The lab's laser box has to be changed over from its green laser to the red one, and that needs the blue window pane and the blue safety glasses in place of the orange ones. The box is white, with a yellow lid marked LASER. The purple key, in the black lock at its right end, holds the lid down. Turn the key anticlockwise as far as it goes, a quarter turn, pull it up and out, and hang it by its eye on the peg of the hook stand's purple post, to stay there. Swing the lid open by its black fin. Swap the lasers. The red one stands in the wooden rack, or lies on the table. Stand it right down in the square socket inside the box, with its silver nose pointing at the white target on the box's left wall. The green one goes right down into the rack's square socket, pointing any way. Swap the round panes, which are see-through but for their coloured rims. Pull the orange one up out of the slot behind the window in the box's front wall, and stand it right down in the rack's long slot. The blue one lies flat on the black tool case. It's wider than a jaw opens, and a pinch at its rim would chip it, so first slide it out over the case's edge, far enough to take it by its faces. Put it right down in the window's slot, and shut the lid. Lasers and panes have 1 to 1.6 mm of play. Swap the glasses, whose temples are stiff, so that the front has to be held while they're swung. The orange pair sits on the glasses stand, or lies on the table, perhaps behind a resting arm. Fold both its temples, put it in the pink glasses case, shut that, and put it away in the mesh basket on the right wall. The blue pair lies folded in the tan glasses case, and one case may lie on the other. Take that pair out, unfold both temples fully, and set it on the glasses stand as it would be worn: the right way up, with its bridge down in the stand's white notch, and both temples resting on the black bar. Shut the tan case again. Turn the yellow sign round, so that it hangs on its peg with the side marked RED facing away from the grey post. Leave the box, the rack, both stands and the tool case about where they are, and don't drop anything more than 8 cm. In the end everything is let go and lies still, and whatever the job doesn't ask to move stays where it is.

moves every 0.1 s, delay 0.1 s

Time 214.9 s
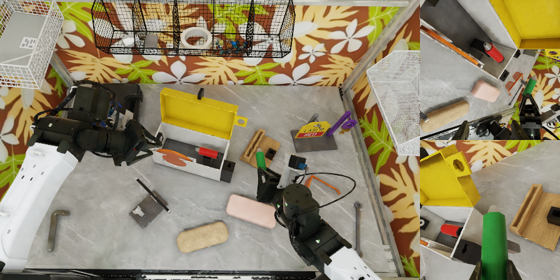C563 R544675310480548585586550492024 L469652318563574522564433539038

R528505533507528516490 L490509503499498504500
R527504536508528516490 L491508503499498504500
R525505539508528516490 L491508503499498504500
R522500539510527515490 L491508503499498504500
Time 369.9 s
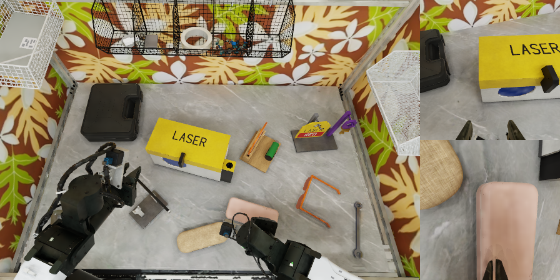C563 R539693283489581558531447579006 L451662312530548582594498467032

R497497504502501502500
R497497504
R497497504
R497497503
R497497503
R497497503
R497497503
R497497503
R497497503
R497498503
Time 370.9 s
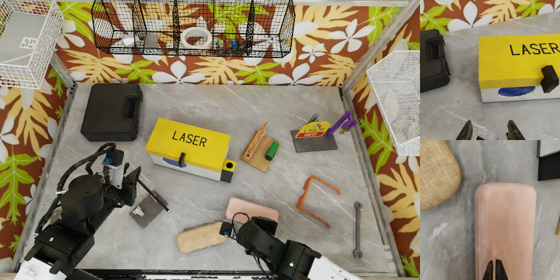C563 R539693283489580559531447579006 L451662312530548582594498467032

R498498502
R499499501
hold
hold
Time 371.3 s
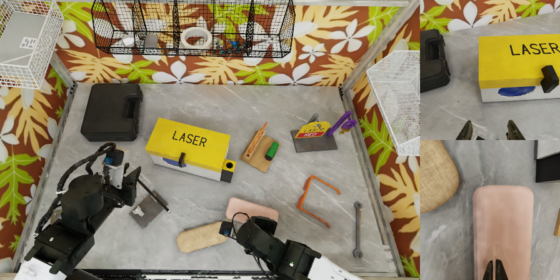C563 R539693284488580559532446578006 L451662312530548582594498467032

R501505504
R502511506501500500500
R504517508
R503518508501498500500
R501518509501497501500
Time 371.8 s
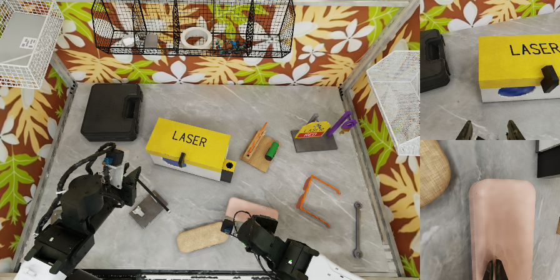C563 R540695286489579561534445577006 L451662312530548582594498467032

R503523506499496499500
R504522499497495497500
R506520492495495496500
R508519488493495495508
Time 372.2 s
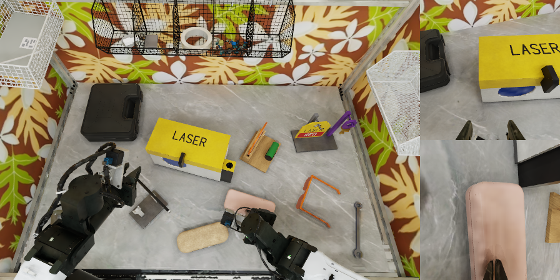C563 R539696292486572567537441571005 L451662312530548582594498467032

R511519488491496494508
R512519488490496493515
R512519487489496493511
R511519487489496493516
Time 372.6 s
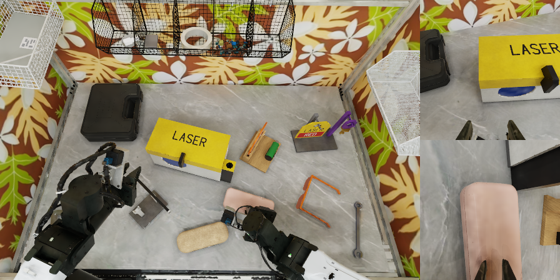C563 R539695294485571569538440570019 L451662312530548582594498467032

R511519487489495492511
R511519487489495492515
R511520486488495492511
R511520486488495492516
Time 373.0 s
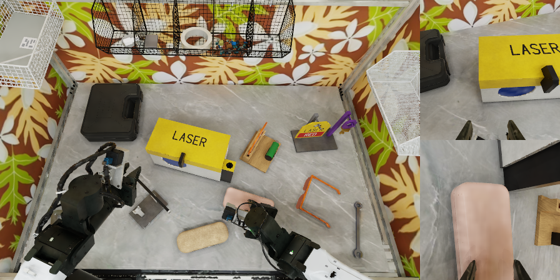C563 R540693296485570570538439569039 L451662312530548582594498467032

R511520486488495492511
R511520486488495492516
R511520485488495492511
R511521485488495492516
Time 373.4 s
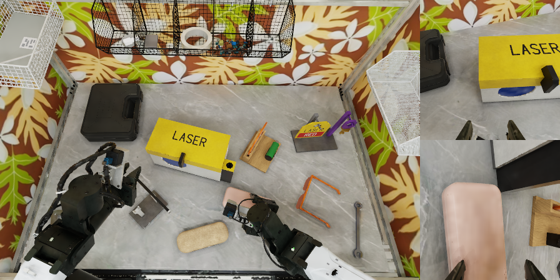C563 R540692298484570570539439569058 L451662312530548582594498467032

R511521485487495492511
R511521485487495492515
R511521485487495492510
R510522483488496492506
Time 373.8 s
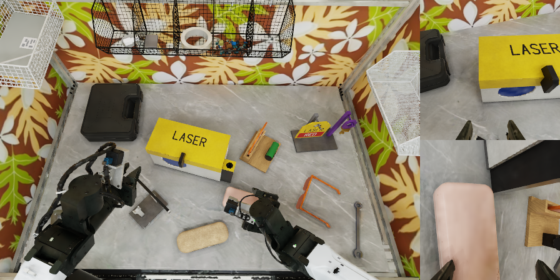C563 R541690300484570570539439569077 L451662312530548582594498467032

R509524482488495491500
R509524481488496491500
R509524481488496491500
R508514475488496492495
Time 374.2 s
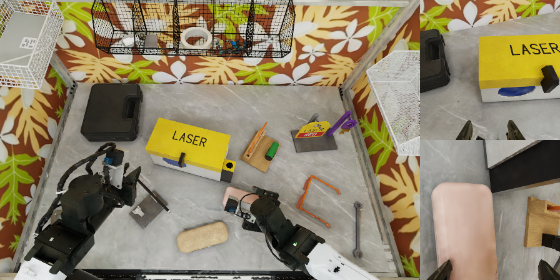C563 R541690300484570569538440570080 L451662312530548582594498467032

R507504470488496492495
R505494466489497492494
R499480471493498496494
R497467482497500499494
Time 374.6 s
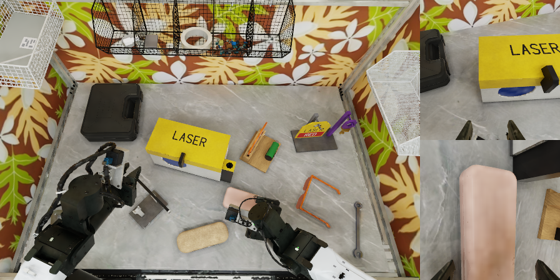C563 R542691293486577562531444576074 L451662312530548582594498467032

R500465489498501499494
R504477493497502498494
R504488494497501498494
R504497494497501498494
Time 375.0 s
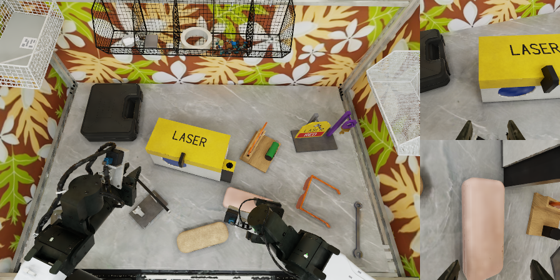C563 R541682290486578562531444577064 L451662312530548582594498467032

R501497496499500499494
R499495498
R497494499
R497494499
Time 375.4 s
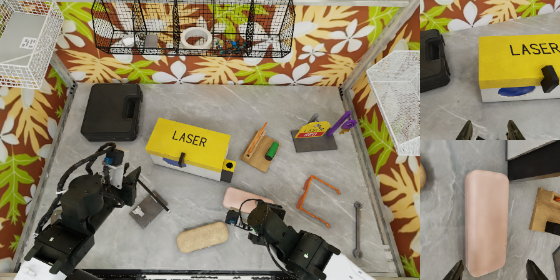C563 R542682290488579561531445578059 L451662312530548582594498467032

R497494499
R497494499
R497494499
R497494499
R498494500
R499496501
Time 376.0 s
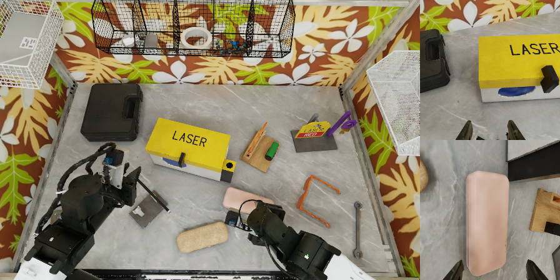C563 R542682289488579561531445578059 L451662312530548582594498467032

R499498501
R499498501
R499498501
R499498501
R499498501
R499498501
R499498501
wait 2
